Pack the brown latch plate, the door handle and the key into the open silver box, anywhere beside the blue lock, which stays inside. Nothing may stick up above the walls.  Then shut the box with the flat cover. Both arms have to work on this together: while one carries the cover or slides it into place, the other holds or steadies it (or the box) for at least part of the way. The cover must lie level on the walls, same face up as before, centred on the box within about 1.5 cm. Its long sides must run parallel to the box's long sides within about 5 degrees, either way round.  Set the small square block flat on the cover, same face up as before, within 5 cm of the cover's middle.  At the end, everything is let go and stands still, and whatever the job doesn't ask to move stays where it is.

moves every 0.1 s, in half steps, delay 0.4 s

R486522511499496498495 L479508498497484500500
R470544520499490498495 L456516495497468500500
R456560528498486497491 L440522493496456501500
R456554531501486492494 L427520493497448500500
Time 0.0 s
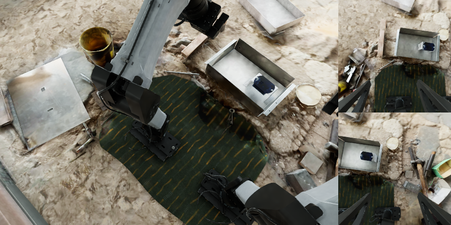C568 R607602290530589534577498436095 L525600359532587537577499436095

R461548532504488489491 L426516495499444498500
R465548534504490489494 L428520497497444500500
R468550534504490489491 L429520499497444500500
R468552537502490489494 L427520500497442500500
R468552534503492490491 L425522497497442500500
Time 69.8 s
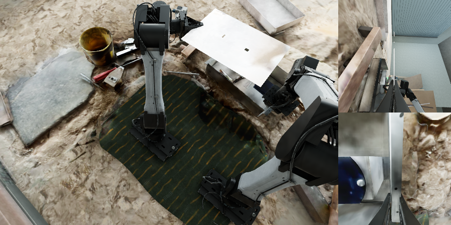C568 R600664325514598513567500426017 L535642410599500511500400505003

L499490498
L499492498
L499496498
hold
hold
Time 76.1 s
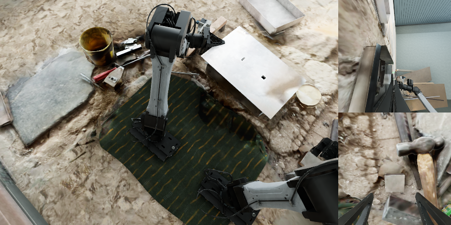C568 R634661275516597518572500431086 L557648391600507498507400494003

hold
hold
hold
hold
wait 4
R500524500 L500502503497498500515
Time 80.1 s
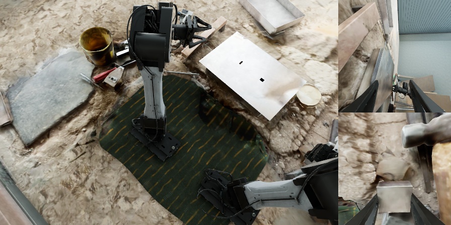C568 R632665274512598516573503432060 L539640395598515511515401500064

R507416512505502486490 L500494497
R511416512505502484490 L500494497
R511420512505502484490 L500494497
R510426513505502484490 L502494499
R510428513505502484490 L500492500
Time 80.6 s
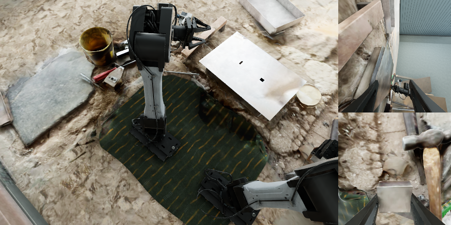C568 R630658275509598516573504432060 L539641395598515511515401504064

R511428512505502484490 L500494500
R513428510505502484490 L500496500
R514432509505502484490
R513438510505500484490
R513442510505500484490
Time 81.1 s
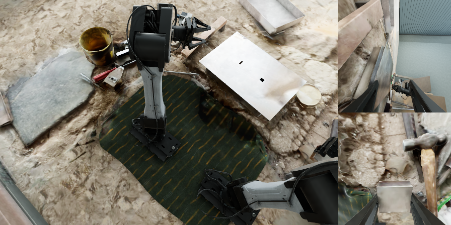C568 R629654275509598516573504432060 L539640394598514510514401504064

R513444510505500484490
R514444509506500481490
R517444510506500481490
R516450508505502484490
R513466508504502489490
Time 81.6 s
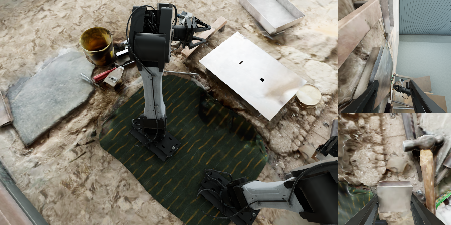C568 R629652276509598516573504432060 L539640394598514510514401503064

R505490504
R499506498
R497508500
R500508500
R500508500
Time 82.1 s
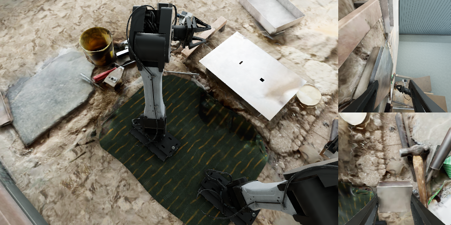C568 R631644277517597518573500431060 L539640394598514510514401503064

R500508500
R500508500
R500508500
R500506500
R500506500
R500506500
R485498524498498501490
R470490550500494500490
R461484565500494500490
R456474568501494502490
R458466564
R462460559500500497490
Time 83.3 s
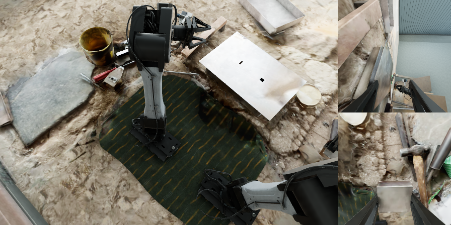C568 R630644280516597517574500432060 L539640394598514510514401503064

R465456564
R465458567504500495490
R467462563
R467468565502500496490
R466476568503500498490
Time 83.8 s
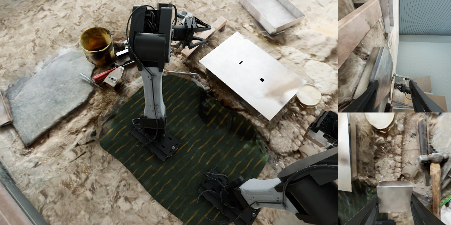C568 R620642295513597518579501438060 L539640394598514510514401503064

R469482566
R469488569502500499490
R470488570
R473488571502500496490
R471488572503500498490
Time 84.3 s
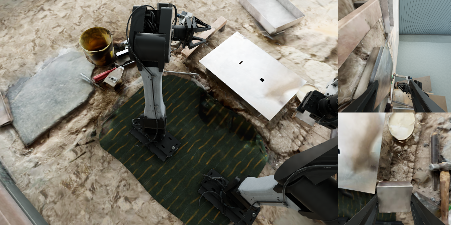C568 R611639310512597521582502442060 L539640394598514510514401503064

R471488575505500496490
R474488572505500496490
R471488575505500496490
R472486579505500496490
R474486575504500495490
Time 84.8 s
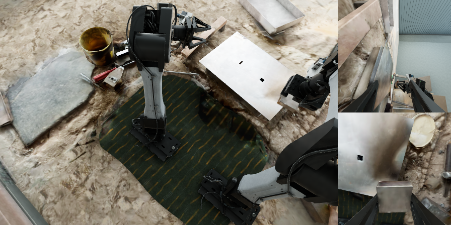C568 R602640324510597521584503446060 L539640394598514510514401503064

R471488575504498495490
R470488573504498495490
R472488569
R471490572504498495490
R471492572502498496490
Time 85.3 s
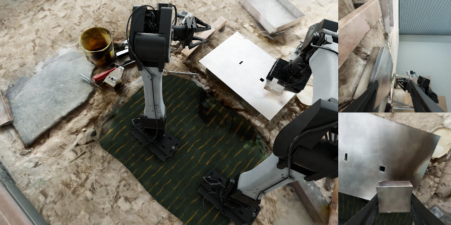C568 R595640338509597523586504449060 L539640394598514510514401503064

R473494568
R485492546
R494506522493502498490
R504516505487502500490
R508522504484502499490
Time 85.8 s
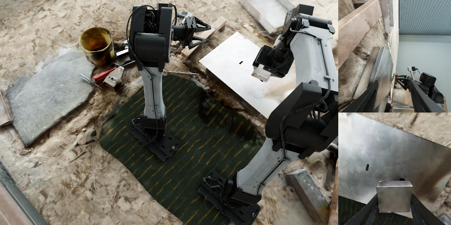C568 R586642354508597524588504453060 L539640394598514510514401503064

R508524504484502499490
R506518501487502500490
R504510499489502498490
R503500498492500499490
R503498498495500496490
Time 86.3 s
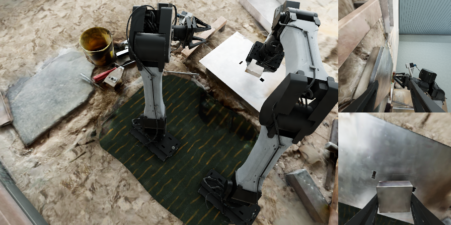C568 R584646359506598519589504454060 L539640394598514510514401503064

R504502495
R502508493
R502508493
R505506494
R505498496
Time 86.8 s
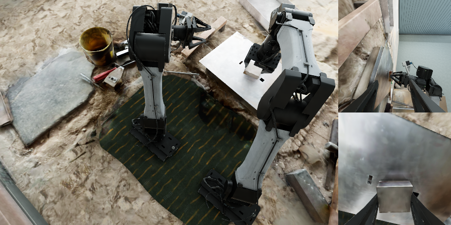C568 R584650360505599514588502453060 L539640394598514510514401503064

R505498496
R506498495
R505498494
R505498494
R504496495
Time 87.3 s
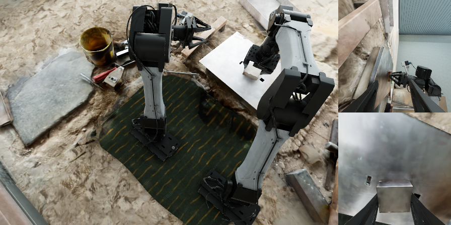C568 R583652360504599513588502453060 L539640394598514510514401503064

R504496495
R504496495
R504496495
R504496495
R504496495
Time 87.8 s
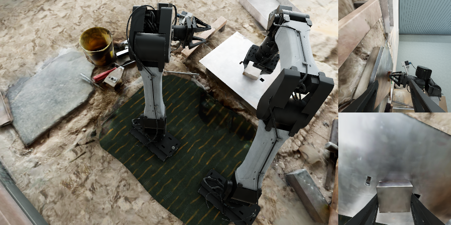C568 R584652360506599513589501454060 L539640394598514510514401503064

R502496496
R502496496
R500496497
hold
R497496500
R498496501
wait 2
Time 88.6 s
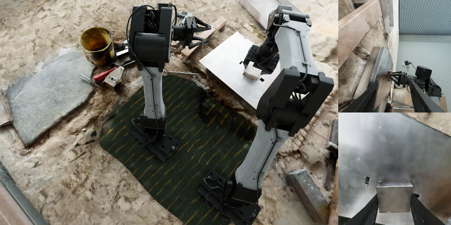C568 R584652360507599512589500454060 L539640394598514510514401503064

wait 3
R498496501501500502521
R498496501501500502521
R498498501501500502519
R498504501
R497512500
R497514500
R498482501509500498500
R498448501519500496500
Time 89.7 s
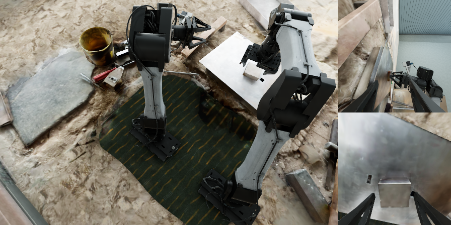C568 R584649360507599514589500454079 L539640394598514510514401503064

R501420484525500493500
R506402475530500493500
R511406459528500494500
R519424448522500496500
R516464465510500497500
R510492487
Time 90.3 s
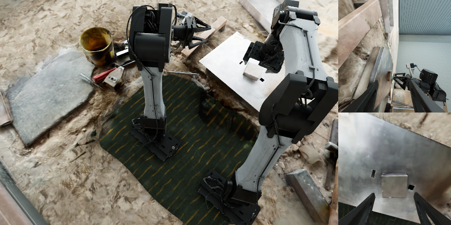C568 R583642358509597521589502454079 L539640394598514510514401503064

R504514505
R502522506
R502522506
R502522506
R502522506
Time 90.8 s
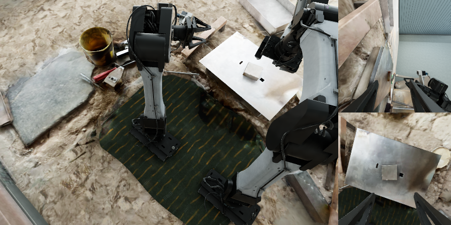C568 R586627350512594533588505452079 L539640394598514510514401503064

R499520506
R501516504
R501512504
R501506502
hold
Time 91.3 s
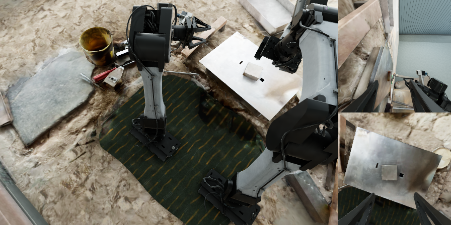C568 R586628350512594533588505454079 L539640394598514510514401503064

hold
hold
hold
hold
hold
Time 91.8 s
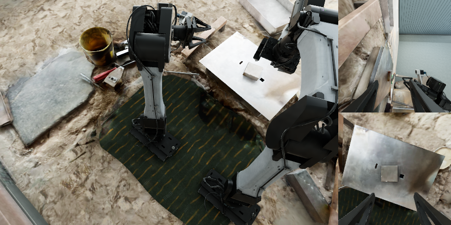C568 R586630351511594532588505454079 L539640394598514510514401503064

hold
hold
hold
hold
hold
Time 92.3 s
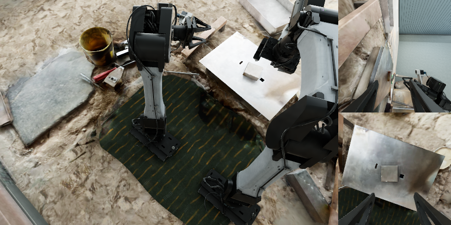C568 R586630351511594532588505454079 L539640394598514510514401503064

hold
hold
hold
hold
hold
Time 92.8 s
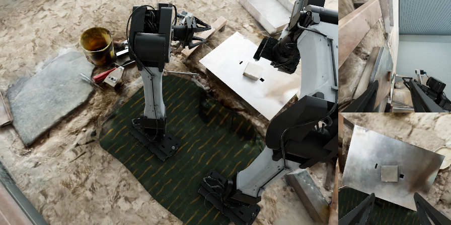C568 R586630351511594532588505454079 L539640394598514510514401503064

done
